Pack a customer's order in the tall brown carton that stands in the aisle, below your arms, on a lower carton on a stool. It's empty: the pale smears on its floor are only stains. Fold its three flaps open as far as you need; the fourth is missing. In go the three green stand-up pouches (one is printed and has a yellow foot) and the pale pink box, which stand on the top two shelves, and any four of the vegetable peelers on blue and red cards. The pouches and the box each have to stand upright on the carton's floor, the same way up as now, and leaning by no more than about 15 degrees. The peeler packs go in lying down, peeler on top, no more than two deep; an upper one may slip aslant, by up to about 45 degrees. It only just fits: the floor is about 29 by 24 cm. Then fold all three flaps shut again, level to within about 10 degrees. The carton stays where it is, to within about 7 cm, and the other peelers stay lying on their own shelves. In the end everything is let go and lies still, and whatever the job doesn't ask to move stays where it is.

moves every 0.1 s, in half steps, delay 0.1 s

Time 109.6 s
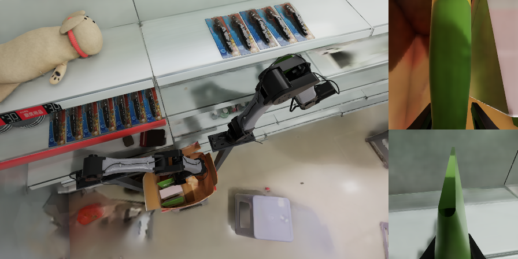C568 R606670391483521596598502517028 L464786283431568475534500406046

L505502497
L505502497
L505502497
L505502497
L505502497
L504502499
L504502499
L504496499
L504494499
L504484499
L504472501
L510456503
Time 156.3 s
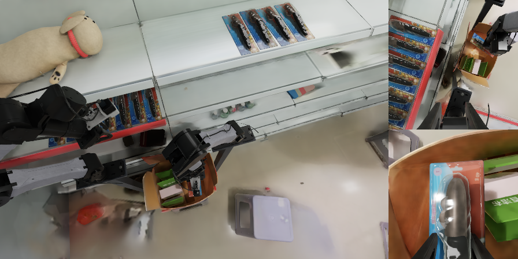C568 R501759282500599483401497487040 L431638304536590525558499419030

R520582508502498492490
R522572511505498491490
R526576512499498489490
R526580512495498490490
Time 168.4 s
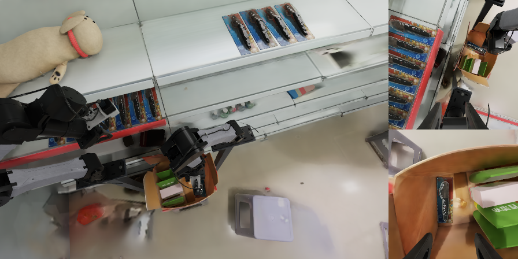C568 R499749280499596472401497490052 L431638304536590525558499419030

R486364559510558480500
R494366567510560480500
R499370573510560482500
R499368573508560486500
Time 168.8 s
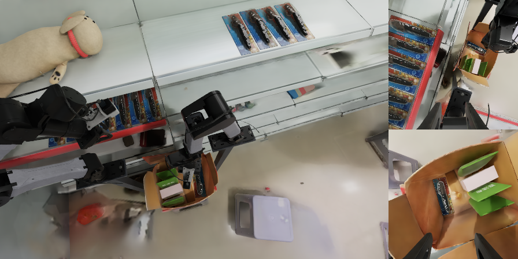C568 R493726287493596471402498518052 L431638304536590525558499419030

R502368576506560487500
R506368577503558490500
R502364576502558494500
R501358573500556500505
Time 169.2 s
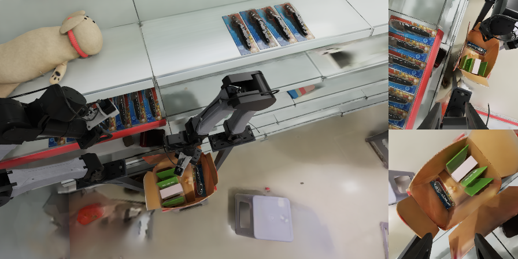C568 R491705297484595472411498545052 L431638304536590525558499419030

R505354573499556502505
R515354574499556504500
R521354575498556506500
R529356576498554508500
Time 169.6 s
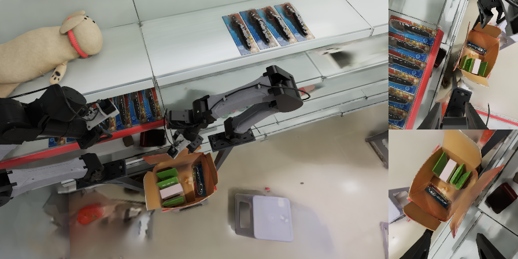C568 R489683307470592475427494568057 L431638304536590525558499419030

R536356576499554510500
R541358571498552514500
R546358568499552516500
R549360567501552519500
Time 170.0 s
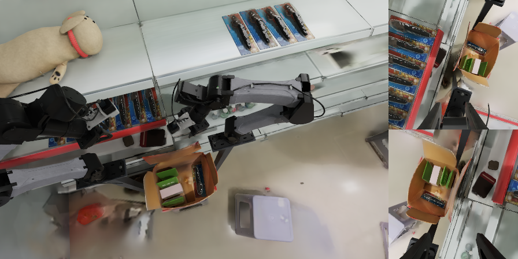C568 R493662319457589485449490585057 L431638304536590525558499419030

R550364563501550519500
R549370561502548520500
R550376557504548520500
R546386554506546521500
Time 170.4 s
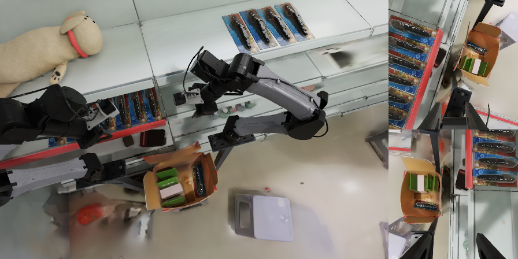C568 R498642331446584501477484596057 L431638304536590525558499419030

R544392555508546521500
R542402561511546518505
R539408564512544516505
R539422566513540512500
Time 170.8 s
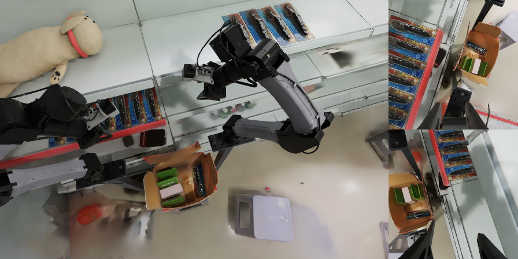C568 R506628342442578522508478597062 L431638304536590525558499419030

R534436569512538508500
R524450551511526505500
R527452550511524503500
R533450556513528504500
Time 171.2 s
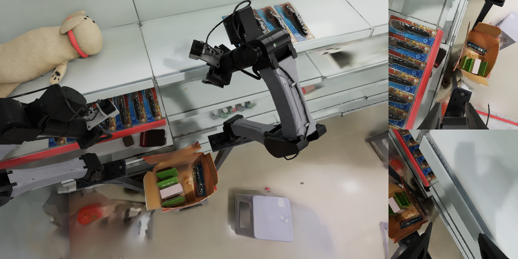C568 R510622353447577535528477593062 L431638304536590525558499419030

R532452553513526504500
R535456557511526503500
R540456560511528503500
R543456559511528503500
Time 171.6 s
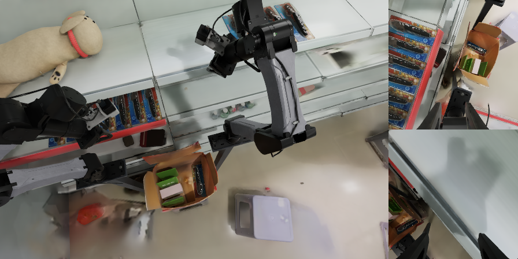C568 R517619363455577546546476586062 L431638304536590525558499419030

R545458558511528503500
R550458557511526503500
R554458558511528503500
R558460557509526505500
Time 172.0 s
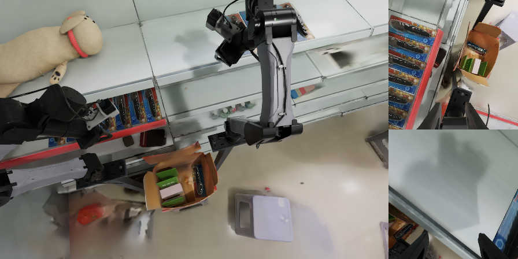C568 R526617373465577553562477575062 L431638304536590525558499419030

R560462556509526505500
R564464557509526505500
R542464536511516503500
R544464534511516503500
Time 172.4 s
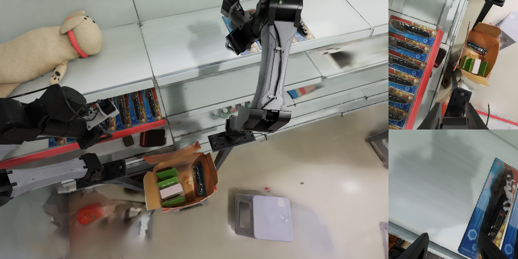C568 R536616383473579555574481564062 L431638304536590525558499419030

R553464539511518503500
R571464549511524505500
R557470540510518503500
R555470538511516503500
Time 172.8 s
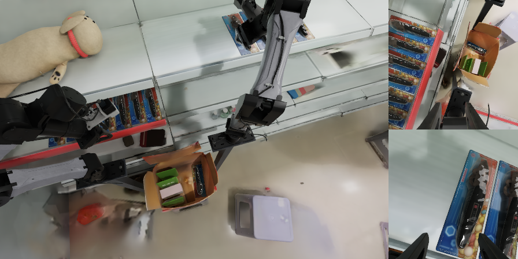C568 R546616389478579557583484554062 L431638304536590525558499419030

R559466539513516504500
R573464543513520506500
R561468539511516503500
R552470535511512503505
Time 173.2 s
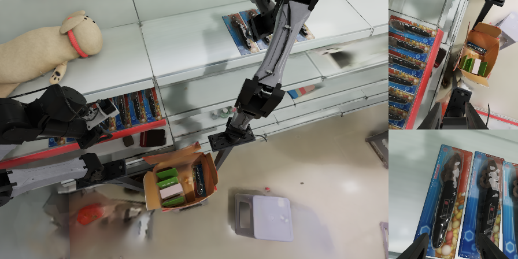C568 R557616394482579558589488544062 L431638304536590525558499419030

R544470526514510502505
R543468523514510502500
R537468522514510502500
R531468522515508500500
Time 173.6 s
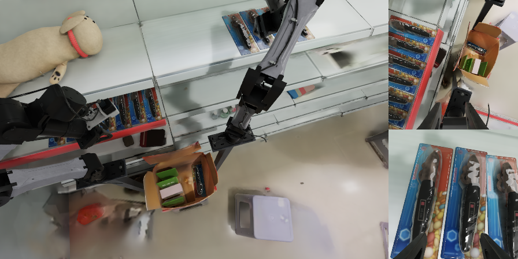C568 R563616397483579559592491538066 L431638304536590525558499419030

R527468521515506500500
R525468520515506498500
R525466520515506498500
R525466520515506498500
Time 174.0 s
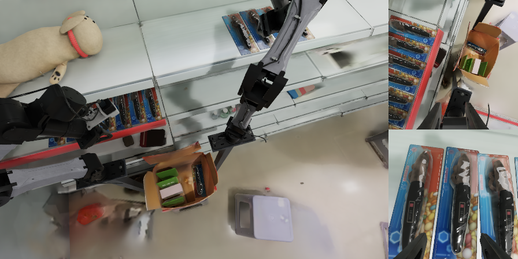C568 R566617398484579559593492536066 L431638304536590525558499419030

R525466520515506500500
R522466517515506500500
R516468515515504498500
R511468512515504498500
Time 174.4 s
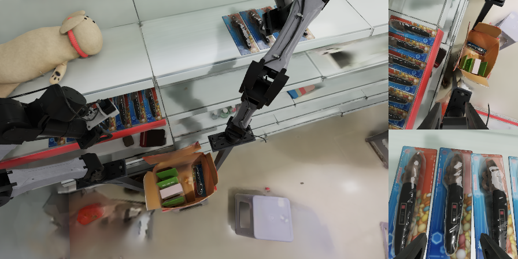C568 R568617399484579560594493534066 L431638304536590525558499419030

R509468511515502498500
R509468511513502498500
R510468509513502498500
R508472509511502497500
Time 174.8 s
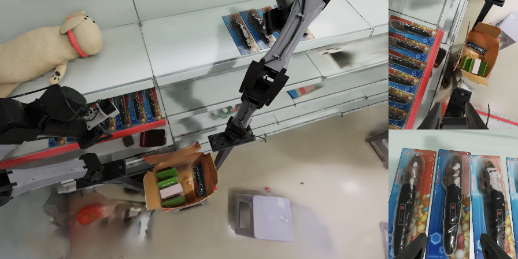C568 R569615400485577562594492533066 L431638304536590525558499419030

R506482508509502498500
R503492505
R501496502
hold
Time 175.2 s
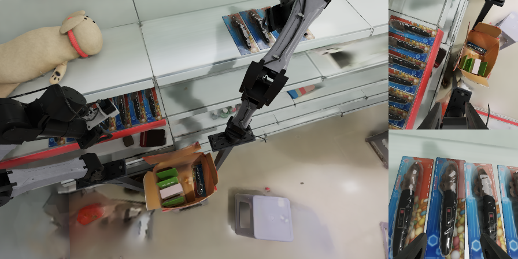C568 R569613401486575565594490532066 L431638304536590525558499419030

hold
hold
hold
R489510524488504490500
R481520549479510479500
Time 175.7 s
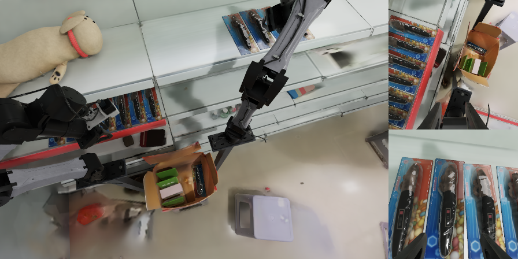C568 R570613401486575565594490531066 L431638304536590525558499419030

R482522553478512477500
R491540558470518474500
R504546557466526469500
R511536541473524473500
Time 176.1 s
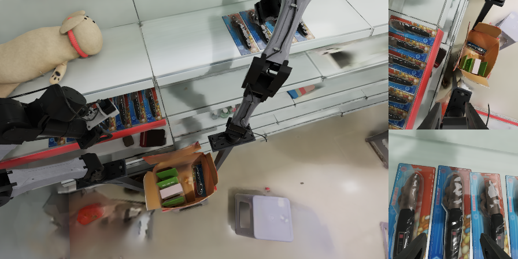C568 R564615413495581558594484531066 L431638304536590525558499419030

R506552521467520478500
R514560502466520481500
R513552498472516483500
R507550496475510486500
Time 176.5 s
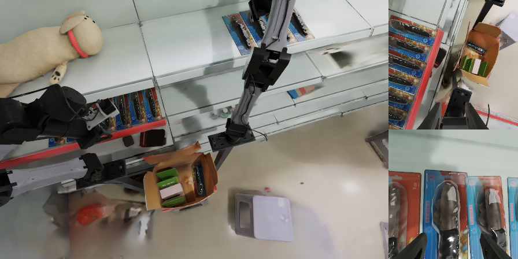C568 R564621418504587549594481527066 L431638304536590525558499419030

R507536490481506488492
R508530486484506491492
R506530487484504491495
R504528487483502493500
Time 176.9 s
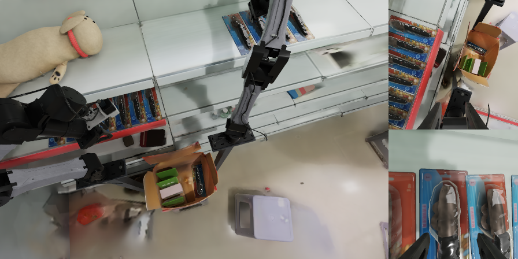C568 R564622418506588547595480526059 L431638304536590525558499419030

R503526489486502492500
R502526488486502492500
R501524490487502494490
R503516490489502495490
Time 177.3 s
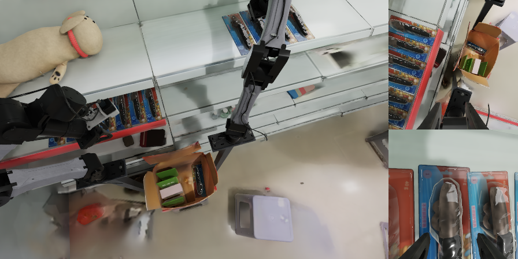C568 R564624418508589544594479526054 L431638304536590525558499419030

R504510495494502498494
R503506497
hold
hold
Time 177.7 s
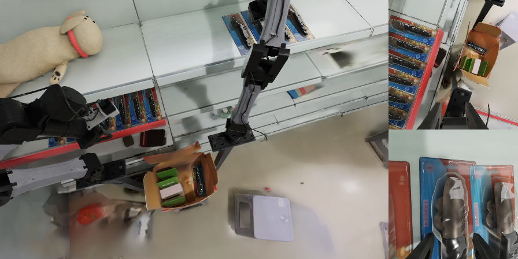C568 R564625417509590542594478526048 L431638304536590525558499419030

R500500500500500500460
R500500500500498500460
R500500500500498500461
R499500502500498500461
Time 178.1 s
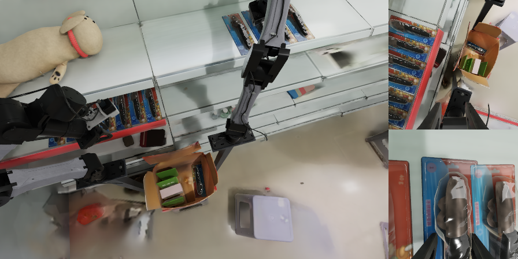C568 R564626417510590542594478526040 L431638304536590525558499419030

R499500502500498500461
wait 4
R502480488509498505490
R506462475515496511490
R507444464523494513490
R506426454530492517490
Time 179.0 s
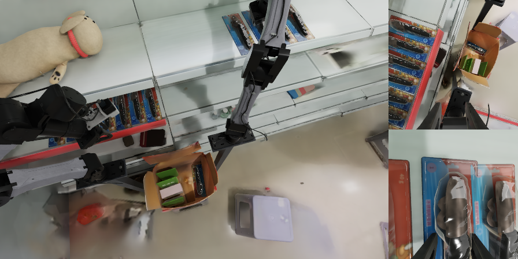C568 R566625416507590543595480526040 L431638304536590525558499419030

R497430461528492512490
R487442475524490509490
R481460486517490507490
R484470491513492506490
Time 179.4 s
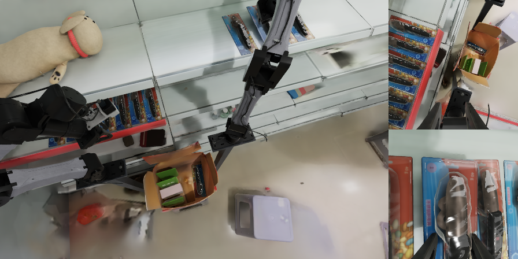C568 R567620412503587549595483525040 L431638304536590525558499419030

R488470490511494503490
R490470491512496502490
R492472491512498502490
R494474492511498499490
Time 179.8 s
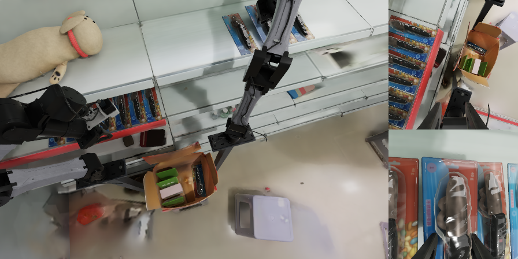C568 R566619412500587550595484527040 L431638304536590525558499419030

R497482497508498500490
R501494502
R504502507
R504504507
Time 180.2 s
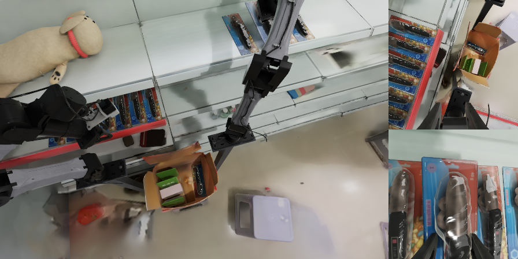C568 R565616410500584554595483527040 L431638304536590525558499419030

R502504509
R502504509
R502504507
R502504507
R502504507
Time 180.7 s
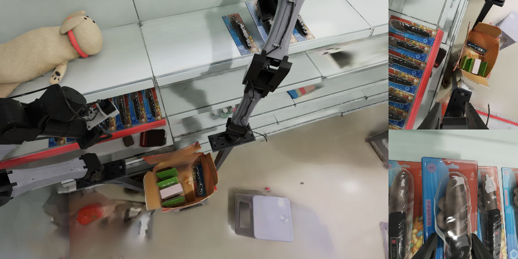C568 R565615410500584554595483527040 L431638304536590525558499419030

R501506504
R501506504
R501506504
R501506502
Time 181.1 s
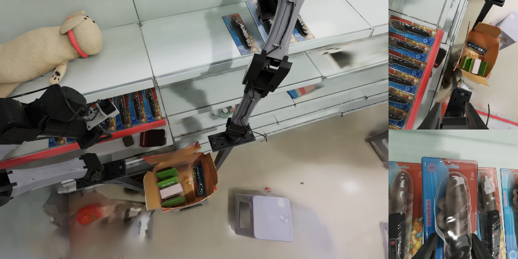C568 R565615411500584554595483527040 L431638304536590525558499419030

R501506502
R499506502
R499504502
hold
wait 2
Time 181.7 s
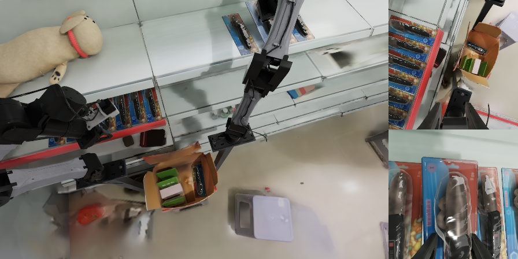C568 R565616411500584554595483527040 L431638304536590525558499419030

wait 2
R497476474507494485490
R494452450514488473490
R479438431521480467490
R464420418526476462490
